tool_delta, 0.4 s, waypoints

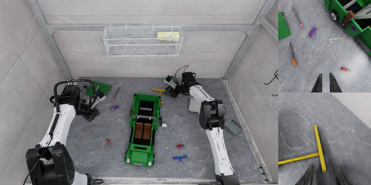R 188 881 731, -70 61 37, 48 1 88, 38. L -220 719 451, 35 85 39, 73 1 -69, 15. Camera 899, 0 78 63, 100 0 0

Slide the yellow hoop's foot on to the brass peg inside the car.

R508500505499501499501 L500500500500500500501
